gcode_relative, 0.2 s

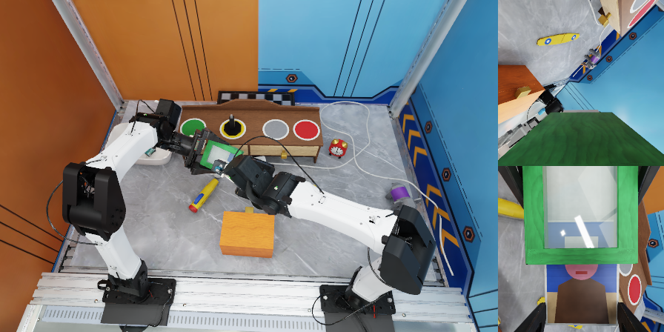R 291 -3 205, 73 18 -66, 67 -37 65, 63. L 336 88 209, -6 -90 -43, 66 -36 66, 85. Camera -134 -26 905, 54 4 -84, 4 -100 -2

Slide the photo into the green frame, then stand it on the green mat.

T1 G91 G1 X1.6 Y4.2 Z1.2 A0.0 B0.0 C0.0 S21.4
T2 G91 G1 X-0.2 Y-0.3 Z0.4 A-0.2 B0.3 C-0.1 S43.2
